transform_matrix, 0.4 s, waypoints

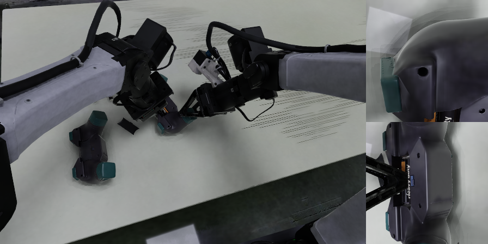R 347 -174 63, 20 62 -76, 28 -78 -56, 37. L 380 -104 40, 16 -36 -92, 33 -86 39, 8. Camera 56 -9 562, 46 -24 -86, -25 -96 14
right matrix: 0.937 0.282 0.204 0.347 0.098 -0.776 0.623 -0.174 0.334 -0.564 -0.755 0.063; gripper: 0.037
left matrix: 0.930 0.333 0.156 0.380 0.368 -0.858 -0.359 -0.104 0.014 0.392 -0.920 0.040; gripper: 0.008

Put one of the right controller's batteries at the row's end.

right matrix: 0.936 0.275 0.218 0.349 0.092 -0.791 0.604 -0.178 0.339 -0.546 -0.766 0.061; gripper: 0.031
left matrix: 0.935 0.303 0.185 0.400 0.354 -0.829 -0.433 -0.100 0.023 0.470 -0.882 0.093; gripper: 0.000
